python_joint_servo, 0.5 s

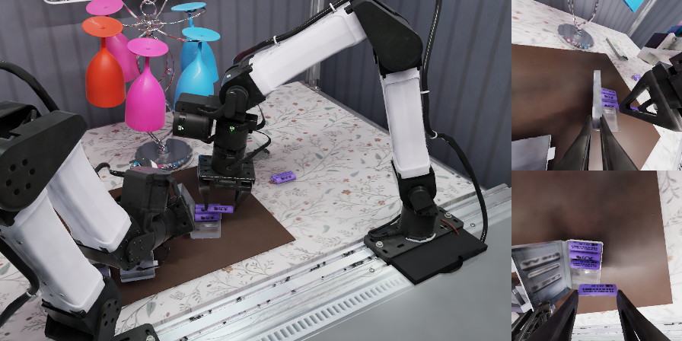R joints 58 106 73 -49 4 81, 206 1 57, 14 10 -99, -39 -91 -14, 50. L joints -52 74 5 42 -12 -32, 214 88 61, 70 -56 -44, -41 -82 40, 10. Camera -498 322 621, 74 -42 -54, -49 -87 0
right.servo_j([1.008, 1.845, 1.277, -0.849, 0.073, 1.416])
right.gripper.move(0.050)
left.servo_j([-0.909, 1.289, 0.085, 0.728, -0.202, -0.564])
left.gripper.move(0.010)

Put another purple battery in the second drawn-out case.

right.servo_j([1.026, 1.929, 1.366, -0.843, 0.077, 1.485])
right.gripper.move(0.045)
left.gripper.move(0.005)
